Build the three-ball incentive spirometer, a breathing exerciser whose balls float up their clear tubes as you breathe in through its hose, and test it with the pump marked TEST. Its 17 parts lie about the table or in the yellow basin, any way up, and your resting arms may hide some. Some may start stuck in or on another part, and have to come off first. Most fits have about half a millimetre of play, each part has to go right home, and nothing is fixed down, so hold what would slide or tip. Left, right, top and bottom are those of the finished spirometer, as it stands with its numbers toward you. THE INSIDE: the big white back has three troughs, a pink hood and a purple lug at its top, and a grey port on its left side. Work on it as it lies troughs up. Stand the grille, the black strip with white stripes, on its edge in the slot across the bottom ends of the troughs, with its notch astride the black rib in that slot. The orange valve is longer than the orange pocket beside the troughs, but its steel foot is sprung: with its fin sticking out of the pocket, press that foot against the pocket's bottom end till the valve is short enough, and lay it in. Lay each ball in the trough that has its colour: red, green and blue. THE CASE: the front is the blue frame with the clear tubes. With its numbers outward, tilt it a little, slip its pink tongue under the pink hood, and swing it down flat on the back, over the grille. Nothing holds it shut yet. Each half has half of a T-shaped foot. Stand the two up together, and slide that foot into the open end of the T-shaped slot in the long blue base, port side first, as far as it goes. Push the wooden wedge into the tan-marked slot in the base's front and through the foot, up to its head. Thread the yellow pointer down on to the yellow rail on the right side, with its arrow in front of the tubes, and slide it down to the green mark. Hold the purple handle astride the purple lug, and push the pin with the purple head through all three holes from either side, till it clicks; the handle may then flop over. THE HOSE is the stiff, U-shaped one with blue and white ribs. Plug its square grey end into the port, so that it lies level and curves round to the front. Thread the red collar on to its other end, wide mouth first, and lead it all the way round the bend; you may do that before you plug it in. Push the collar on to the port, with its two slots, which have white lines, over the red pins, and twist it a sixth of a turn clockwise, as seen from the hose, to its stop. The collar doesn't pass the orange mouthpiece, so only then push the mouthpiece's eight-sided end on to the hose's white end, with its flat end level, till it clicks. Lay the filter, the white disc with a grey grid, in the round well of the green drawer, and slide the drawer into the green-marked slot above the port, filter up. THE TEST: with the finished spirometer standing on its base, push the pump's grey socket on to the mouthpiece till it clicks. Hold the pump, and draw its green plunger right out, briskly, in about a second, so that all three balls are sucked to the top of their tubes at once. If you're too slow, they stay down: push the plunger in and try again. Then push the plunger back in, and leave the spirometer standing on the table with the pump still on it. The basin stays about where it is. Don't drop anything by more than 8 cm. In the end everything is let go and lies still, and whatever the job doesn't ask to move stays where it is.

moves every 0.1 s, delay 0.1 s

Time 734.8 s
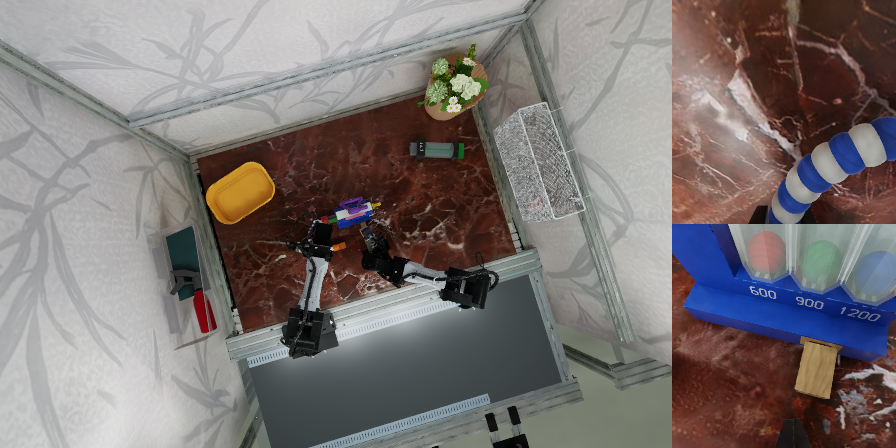C587 R527837254465572560585497553000 L488834237497600506514494599015

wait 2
R500501505
R501503509
R502504511
R500504512
R500505513
R499505509
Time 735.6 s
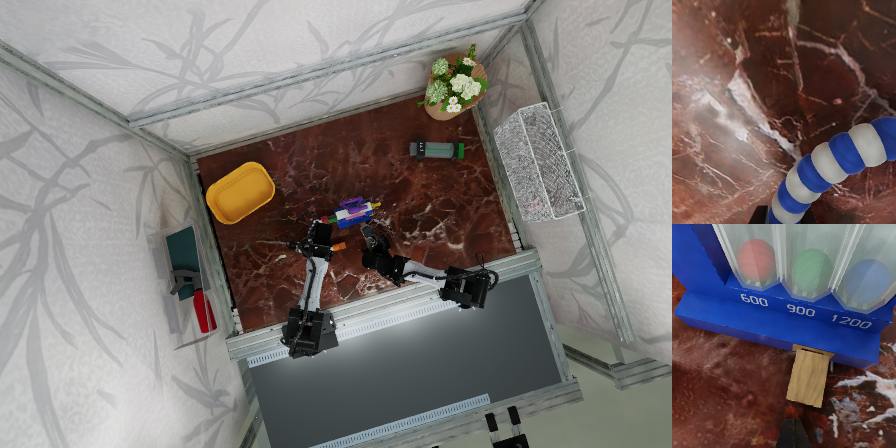C587 R528837256466571561585496552000 L488834237497600506514494599015

R497503507
R496502507
R495501508
R495502510
R495502507
